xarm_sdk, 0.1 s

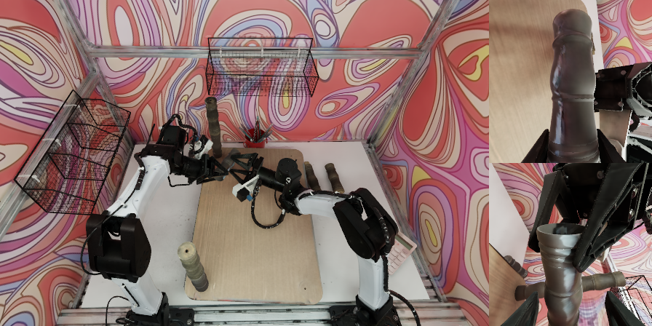R 415 82 239, 40 91 7, 7 -11 99, 65. L 377 125 237, 18 -78 -60, -19 -63 76, 42. Camera -112 61 894, 63 -2 -78, -2 -100 1
right.set_servo_cartesian([414.8, 82.4, 239.3, 85.7, -6.4, 156.5])
right.set_gripper_position(615)
left.set_servo_cartesian([376.9, 124.7, 237.5, 128.5, -15.0, 1.4])
left.set_gripper_position(391)

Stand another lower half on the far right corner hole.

right.set_servo_cartesian([425.4, 92.2, 231.4, 87.5, -8.0, 154.7])
right.set_gripper_position(623)
left.set_gripper_position(335)
